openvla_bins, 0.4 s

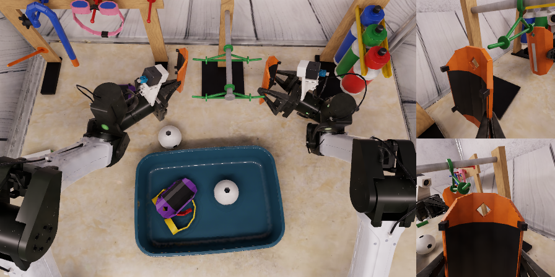R 157 -147 728, -87 -50 6, 45 -73 52, 73. L -81 -139 707, 75 -56 35, 64 75 -17, 5. Camera 754, 0 -34 -94

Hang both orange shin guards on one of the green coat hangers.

123 125 126 127 128 127 163 128 128 129 128 128 128 0
